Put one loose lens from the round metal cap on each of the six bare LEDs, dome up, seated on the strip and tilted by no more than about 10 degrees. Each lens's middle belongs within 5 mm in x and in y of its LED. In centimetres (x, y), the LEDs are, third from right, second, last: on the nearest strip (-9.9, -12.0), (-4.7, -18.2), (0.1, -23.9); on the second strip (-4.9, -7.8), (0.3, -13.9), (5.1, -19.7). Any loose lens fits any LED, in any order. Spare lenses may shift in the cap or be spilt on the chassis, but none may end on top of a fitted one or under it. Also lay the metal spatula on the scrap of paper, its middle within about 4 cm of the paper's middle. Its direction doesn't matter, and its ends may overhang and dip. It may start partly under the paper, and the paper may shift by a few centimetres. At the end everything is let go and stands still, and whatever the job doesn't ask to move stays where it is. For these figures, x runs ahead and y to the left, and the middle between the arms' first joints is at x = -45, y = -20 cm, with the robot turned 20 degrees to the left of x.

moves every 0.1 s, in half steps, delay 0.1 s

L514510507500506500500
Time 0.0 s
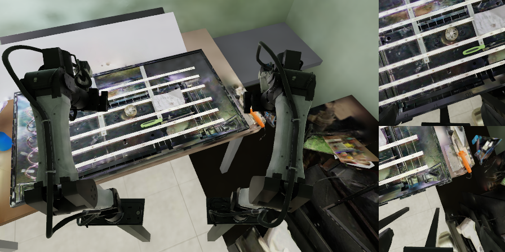C557 R563648365499590543600500503092 L427648365501589547600498502092

L527520516502512502500
L546532527502522502487
L558538530504526502487
L556536528504526502494
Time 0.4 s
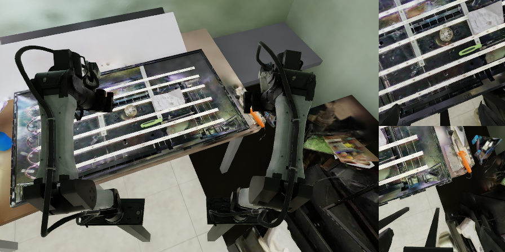C557 R563648365499590543600500503092 L434653370506588547600498492080

L558538526504528504490
L560538528504530504490
L564542531504534506495
L564546533502534506490
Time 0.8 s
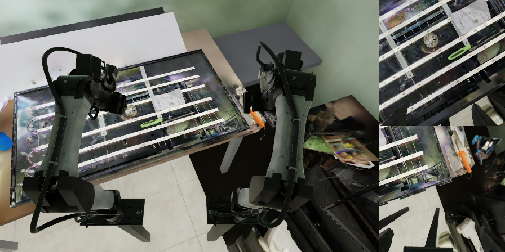C557 R563648365499590543600500503092 L444660375512587548597499477070

L564550535502534506490
L564550535502534506495
L566550533502536506490
L568550533502536506490
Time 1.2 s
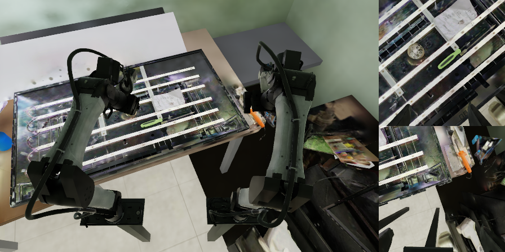C557 R563648365499590543600500503092 L454668381518587546592502461057

L568550533502538504495
L570550533502538504490
L572550531502538504490
L572550529502540502495
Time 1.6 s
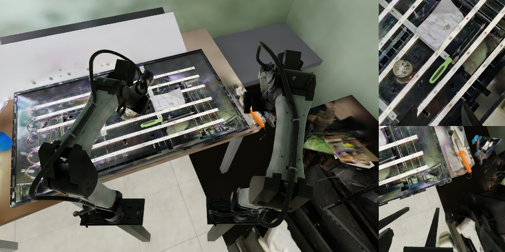C557 R563648365499590543600500503092 L465676388523587544584505446043

L572550529502540502490
L572552529502540502490
L574550530502540502495
L576546532502540502490
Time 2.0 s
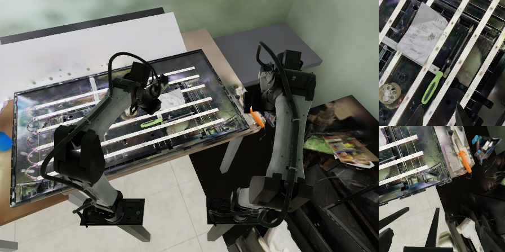C557 R563648365499590543600500503092 L475686393529587539573506432034

L577538538506540502490
L581528544510540499495
L581522546510540499485
L581524546510542499485
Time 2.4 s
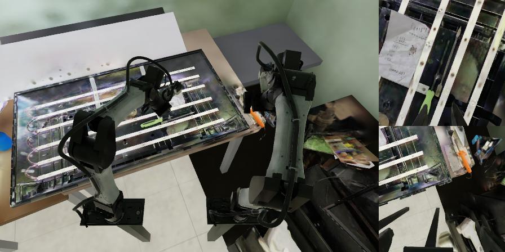C557 R563648365499590543600500503092 L486696397533589533561507421017

L581524546510542499493
L571532537508538499500
L562532531506534498500
L546524523506528496500
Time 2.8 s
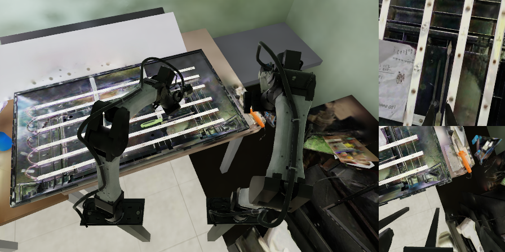C557 R563648365499590543600500503092 L495704402536589527547508412010

L535520519502520496500
L527516514500514498500
L525514512500510498500
L523514508498508498500
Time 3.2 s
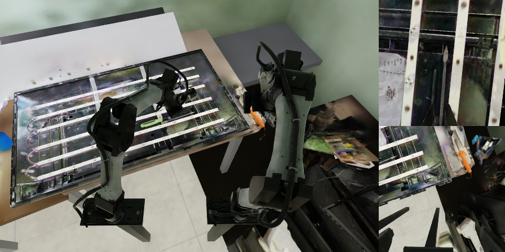C557 R563648365499590543600500503092 L497709404536590524542507409010

L522506508500508496500
L519504509500508496500
L518502507500508496500
L518506507500506498500
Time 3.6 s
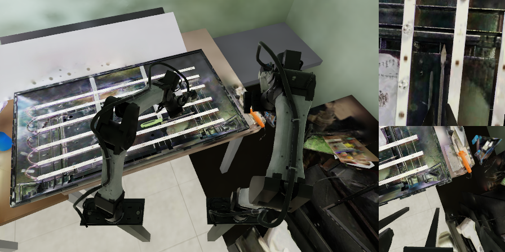C557 R563648365499590543600500503092 L497712404536591522541505409010

L516508505500506498500
L516510507498506498500
L516504507500506498500
L516498507502506496500
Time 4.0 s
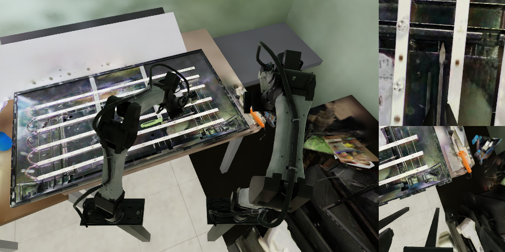C557 R563648365499590543600500503092 L497715403535592520541504409010

L516492507502506496500
L516492507502506496500
L516492507502506496500
L516492507502506496500
L514494505502506496500
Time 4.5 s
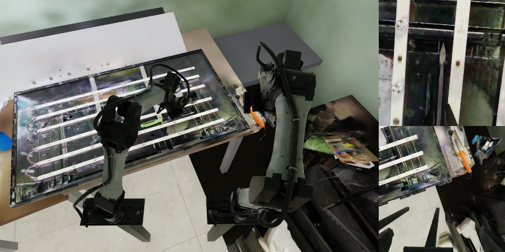C557 R563648365499590543600500503092 L498714404536591520541504409010

L510496503
L506500500
hold
hold
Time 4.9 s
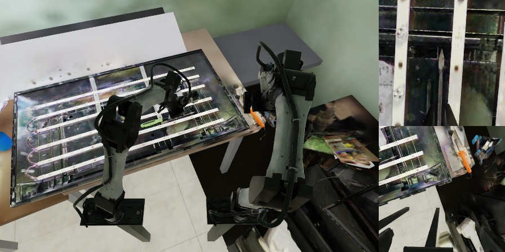C557 R563648365499590543600500503092 L499714404537591520539504408010

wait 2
L498506504
L498512506500498502500
L496518506
L495518508502498504500
L495510508
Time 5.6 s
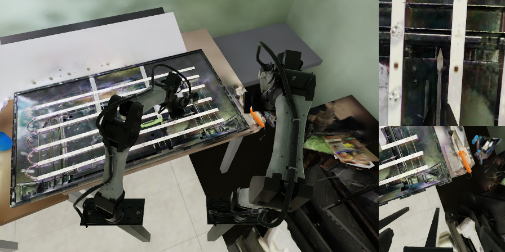C557 R563648365499590543600500503092 L499716404537591519539503408010

L494512504500498504500
L494512504
L494514504
L494512504500498504500
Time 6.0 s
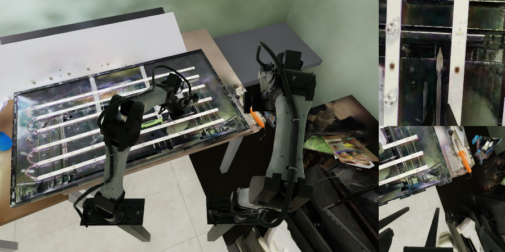C557 R563648365499590543600500503092 L499718404536591518539503408010

L494510504
L494508504
L494504502
L494502502
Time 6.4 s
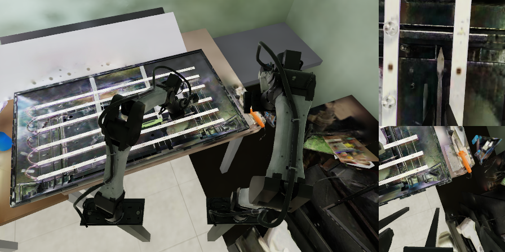C557 R563648365499590543600500503092 L499719404536592518539503408010

L494502502
L494502502
L494502502
L496502502
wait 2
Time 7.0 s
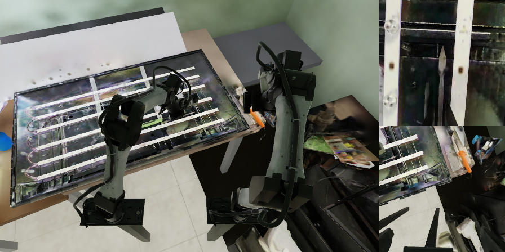C557 R563648365499590543600500503092 L498719405535592518539503408010

hold
hold
hold
L500498500500500500490
L500498500500500500490
